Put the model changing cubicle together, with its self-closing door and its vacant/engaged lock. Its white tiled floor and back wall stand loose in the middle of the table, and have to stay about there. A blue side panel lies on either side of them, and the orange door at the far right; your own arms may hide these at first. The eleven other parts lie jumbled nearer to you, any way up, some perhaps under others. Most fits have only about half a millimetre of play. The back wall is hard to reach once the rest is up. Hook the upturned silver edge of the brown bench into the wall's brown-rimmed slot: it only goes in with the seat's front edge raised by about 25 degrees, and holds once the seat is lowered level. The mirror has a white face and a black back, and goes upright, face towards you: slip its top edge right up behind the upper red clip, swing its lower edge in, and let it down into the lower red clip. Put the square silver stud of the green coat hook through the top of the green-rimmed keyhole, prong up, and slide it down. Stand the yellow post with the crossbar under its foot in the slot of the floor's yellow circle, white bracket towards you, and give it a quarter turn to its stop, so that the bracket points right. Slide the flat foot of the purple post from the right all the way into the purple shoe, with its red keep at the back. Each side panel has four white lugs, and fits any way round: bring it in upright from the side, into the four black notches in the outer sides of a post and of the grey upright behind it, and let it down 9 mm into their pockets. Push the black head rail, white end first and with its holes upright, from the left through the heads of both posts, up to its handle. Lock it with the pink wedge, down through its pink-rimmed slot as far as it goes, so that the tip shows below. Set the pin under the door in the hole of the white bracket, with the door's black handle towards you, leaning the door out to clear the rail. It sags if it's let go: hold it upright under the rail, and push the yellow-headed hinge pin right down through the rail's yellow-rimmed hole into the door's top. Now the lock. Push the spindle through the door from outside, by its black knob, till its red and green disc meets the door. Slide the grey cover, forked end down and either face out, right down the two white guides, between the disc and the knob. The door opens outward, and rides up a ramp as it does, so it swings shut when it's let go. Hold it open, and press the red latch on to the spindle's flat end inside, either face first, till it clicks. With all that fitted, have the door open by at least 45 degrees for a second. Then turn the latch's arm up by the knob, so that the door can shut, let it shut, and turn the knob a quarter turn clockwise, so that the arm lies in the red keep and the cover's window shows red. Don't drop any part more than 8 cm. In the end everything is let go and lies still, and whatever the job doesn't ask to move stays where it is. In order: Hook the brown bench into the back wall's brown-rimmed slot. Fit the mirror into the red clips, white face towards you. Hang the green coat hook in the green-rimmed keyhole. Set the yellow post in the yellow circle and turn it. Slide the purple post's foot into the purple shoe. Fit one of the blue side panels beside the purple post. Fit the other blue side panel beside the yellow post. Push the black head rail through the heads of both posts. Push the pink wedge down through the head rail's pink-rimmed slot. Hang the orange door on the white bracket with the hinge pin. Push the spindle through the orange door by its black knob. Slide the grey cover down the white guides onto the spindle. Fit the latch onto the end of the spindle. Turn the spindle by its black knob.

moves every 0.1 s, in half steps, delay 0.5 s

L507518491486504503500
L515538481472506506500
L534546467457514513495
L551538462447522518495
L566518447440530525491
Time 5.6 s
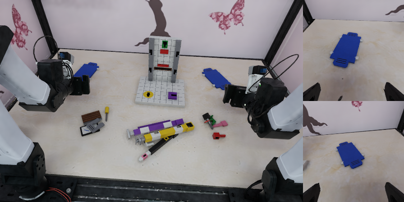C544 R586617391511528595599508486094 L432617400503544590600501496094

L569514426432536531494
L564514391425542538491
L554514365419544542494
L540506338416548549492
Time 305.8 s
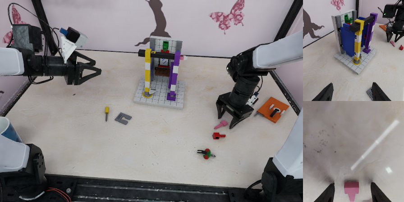C544 R570639362493599486551491414053 L459588380583534544547502412058

R500498500498500500481
R500498500498500500482
R500498500498500500482
hold
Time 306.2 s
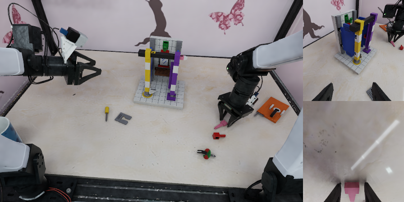C544 R570639362493599486551492414027 L459588380583534544547502412058

hold
R500498504
R500498504
hold
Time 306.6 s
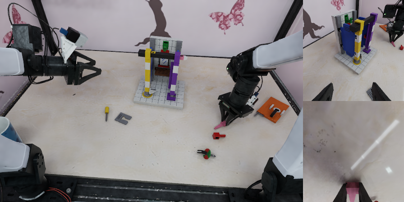C544 R570639361493599485551491414019 L459588380583534545547502412058

hold
hold
R502494496498500498490
R501488490
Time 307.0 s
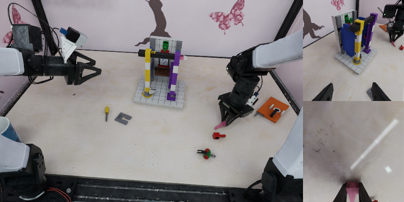C544 R570638361493599485551491414019 L459588380583534545547502412058

R501470490496498498490
R501454488
R505430508508492495490
R508414521517484491490
R509404560540466477490
R509402590561450463490
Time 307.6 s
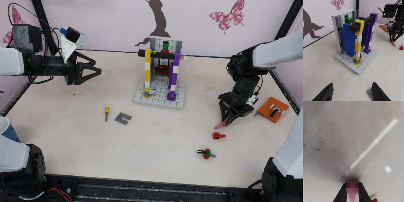C544 R570638361493598484551489415019 L459588380583534545547502412058

R495398615578438450490
R484390636590434441490
R465370643598438438490
R453350642602444438490
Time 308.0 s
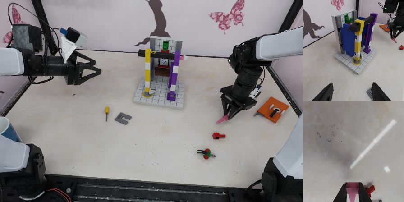C544 R571630363495599486553491416019 L459588380583534545547502412058

R443338621600456444490
R440330603596464450490
R444338577587476461490
R450348556578484470490
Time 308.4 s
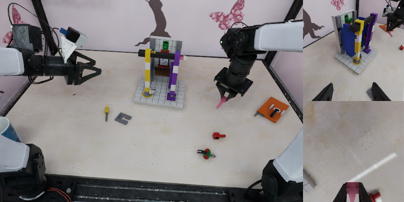C544 R568618376514597518576501435019 L459588380583534545547502412058

R459364537569494479490
R466372525563498483490
R469378514559502487490
R472380506558502492490
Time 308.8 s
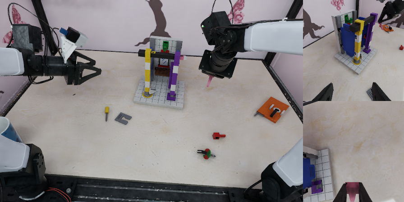C544 R557602393523577559592501461019 L459588380583534545547502412058

R472378498556504496490
R473378492556506498490
R471378484556508502490
R470384478555510506490
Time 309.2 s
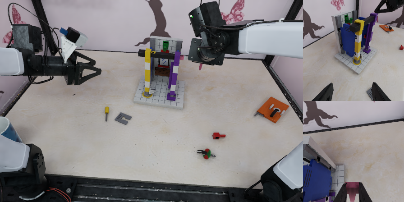C544 R548589398525557578596498471019 L459588380583534545547502412058

R470404474549510510490
R472420474543508513490
R483450481533508513490
R491472489525508512490
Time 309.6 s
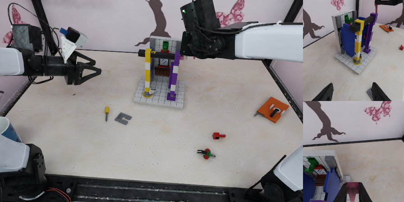C544 R541578399524541588597497475019 L459588380583534545547502412058

R502482496519508511490
R502490498515508509490
R504488498513506507490
R504486498511506507490
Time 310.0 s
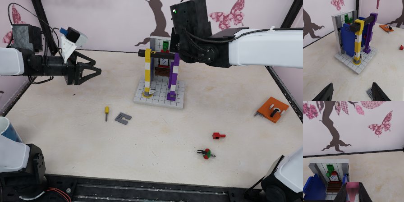C544 R532570396523526594597499477019 L459588380583534545547502412058

R506484498511506507490
R504482498513506509490
R504482498513506507490
R504482498513504507490
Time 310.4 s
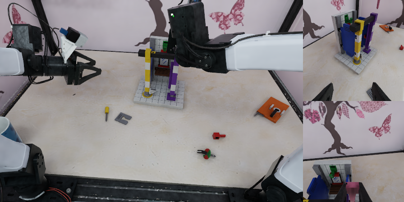C544 R531570396523523594597501476019 L459588380583534545547502412058

R504482498511504507490
R504484500509502507490
R502482500506502506490
R500488498504500504490
R502492498
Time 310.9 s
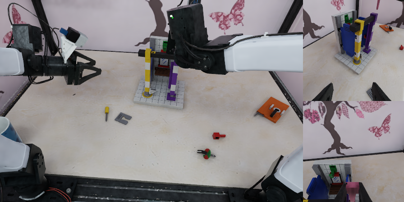C544 R531570395524522594597502475019 L459588380583534545547502412058

R502496498
hold
R502496498
R502496498
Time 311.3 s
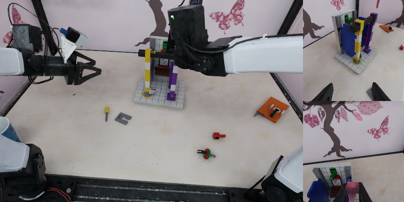C544 R531569396525520595596505473019 L459588380583534545547502412058

R502496498
R500496498
hold
hold
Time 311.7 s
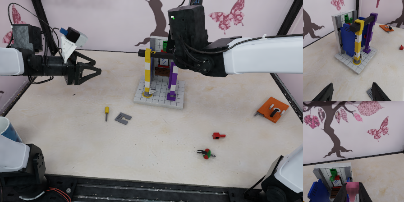C544 R531569396525519595596505473019 L459588380583534545547502412058

hold
hold
R498504502
R496504502502498500490
R494510502
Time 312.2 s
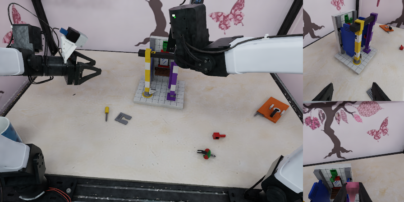C544 R532568395525519595596506474019 L459588380583534545547502412058

R494516504
R494522504
R492526505
R492526505500498500490
R490522507
R490516507
R490516507
R490516507
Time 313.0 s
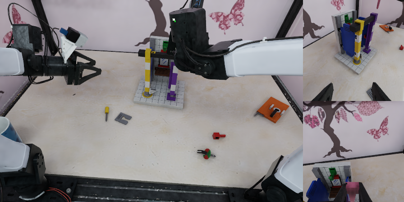C544 R532570395525518595596505474019 L459588380583534545547502412058

R490516507
R490516507
R490516507
R492514507
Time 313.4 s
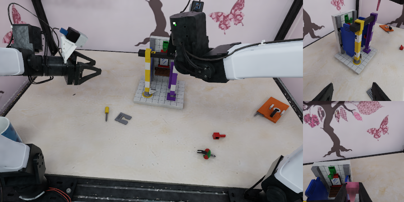C544 R532572395525518595596505474019 L459588380583534545547502412058

R494510504
R498504502
hold
hold
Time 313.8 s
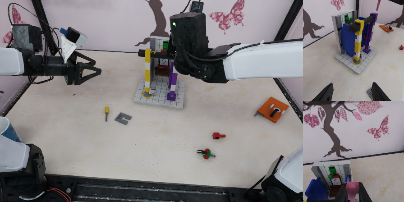C544 R532572395525518595596506474019 L459588380583534545547502412058

hold
R500502500
R500504500
R500508500
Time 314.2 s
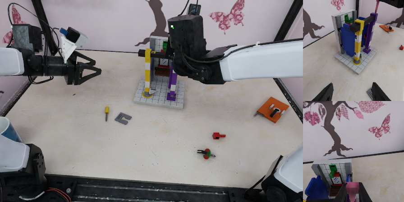C544 R531574396524519595597505475019 L459588380583534545547502412058

R498514500
R498516500
R498518498
R498510498
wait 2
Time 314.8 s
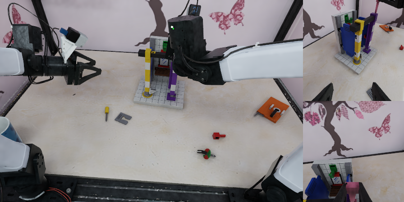C544 R531574396524518595597505475019 L459588380583534545547502412058

hold
hold
hold
hold
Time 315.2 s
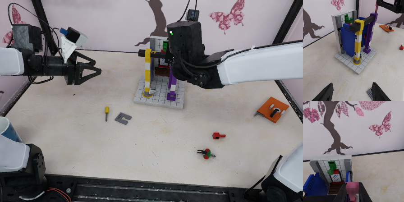C544 R531577396524519595597504475019 L459588380583534545547502412058

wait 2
R502502500502500502509
R500506502
R500514502
R500520502502500502500
R500522502
R500520502
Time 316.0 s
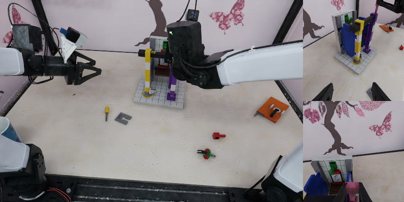C544 R530577396524519595597505475019 L459588380583534545547502412058

R500514502
R502512500500500500500
R502512500
R500512500
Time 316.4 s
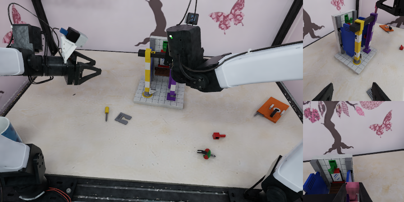C544 R530579396523518595597506475020 L459588380583534545547502412058

R500512500
R500512500
R500512500
R500512500
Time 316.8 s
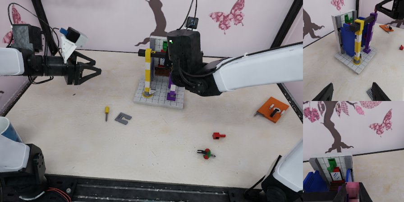C544 R530581396524517596597507475020 L459588380583534545547502412058

R500512500
R500510500
R500510500
R500510500
R500510500
R500510500
R500510500
R500516500
R500520502
R500522502494500496500
R500522502492500495500
R500516500492500495500
R500510502494500494500
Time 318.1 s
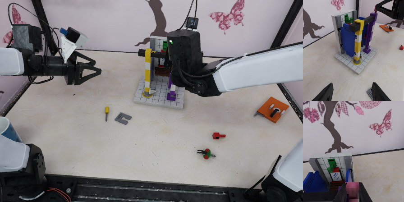C544 R530581396524517596597507475020 L459588380583534545547502412058

R500510502494500494500
R500510502494500494500
R500510500494500494500
R500510500494500494500
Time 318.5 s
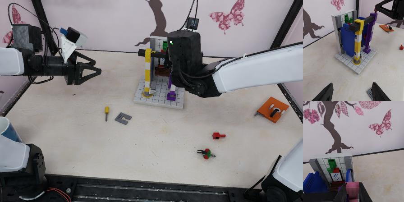C544 R530581396524516596596508475020 L459588380583534545547502412058

R500510502494500494500
R500510500494500494500
R500508500494500496500
R500508500
R500508500
R500508500
R500506500
R500504500
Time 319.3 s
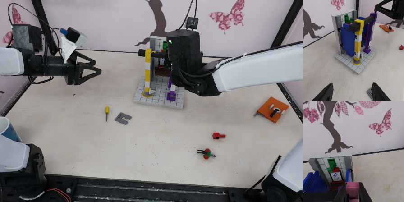C544 R530581396524517595596507474020 L459588380583534545547502412058

R500504500
R500504500
R500504500
R500504500
R500504500
hold
R502504500
R502504500
R500504500500500498514
R500504498500498498511
R500492500504500502506
R500490500
R498490500
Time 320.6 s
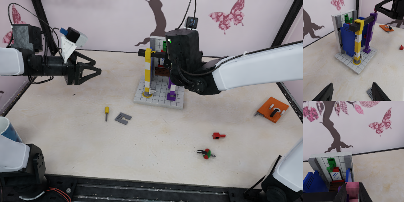C544 R530581396524518595596507474020 L459588380583534545547502412058

R498490500
R501488492502502502500
R505488484502506502500
R504484468502508502500
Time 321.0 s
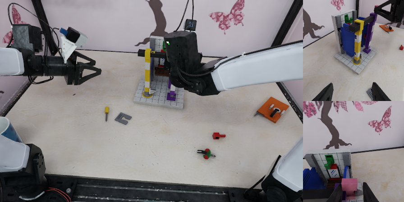C544 R531583396525520595596504473031 L459588380583534545547502412058

R498482450500506502500
R493476440502504504500
R491468438504502506500
R501454458511506511500
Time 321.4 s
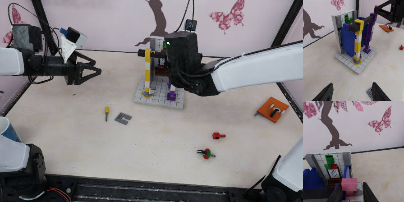C544 R531583396525519595596504473031 L459588380583534545547502412058

R510436479517510519500
R517432493520512521500
R516434497520512521500
R514434497518512521500
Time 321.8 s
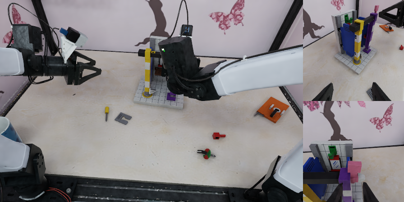C544 R528587389524523594597498476031 L459588380583534545547502412058

R514432499520512521500
R512438499517510519500
R504452502513508517500
R496468502509504511500
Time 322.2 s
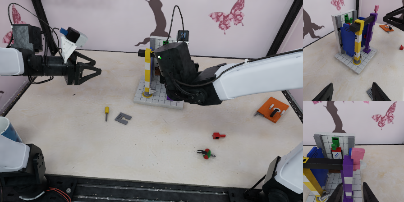C544 R527588385523525594597495478031 L459588380583534545547502412058

R494480502507502508500
R494492502
R496500502
R496502502
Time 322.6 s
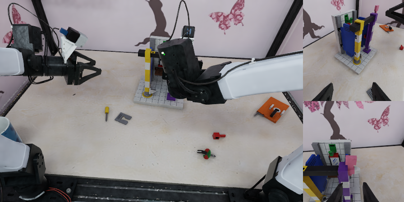C544 R529583385525521594597500474031 L459588380583534545547502412058

R496504500
R496506500
R496506500
R498506502
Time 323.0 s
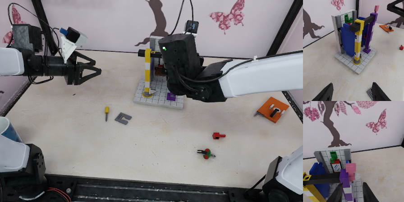C544 R529579385526518595596506472031 L459588380583534545547502412058

R498504502
R498504500
R498506502
R498506500
R498512498489486489500 L498514504482494501500
R500518496478474480500 L497530508464486501500
R512528495466456471505 L495554514434474505500
R528532494459444465505 L496566520414464509500
R544544497453432464509 L496576520397456516493
R546568492449422462507 L491590513383448523493
R541592487449414466509 L486598495378442533491
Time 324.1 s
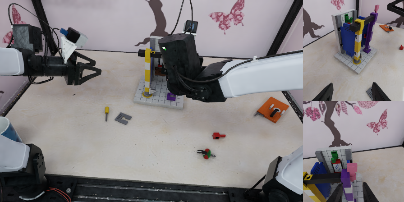C544 R528580385524519595597504475031 L459589380582535544547500412058

R533600479454410473506 L480598479377440544495
R525592466463410489509 L475588462384442555494
R519576456470410500506 L470580450391444563500
R518548446483410513508 L470564448407452563500
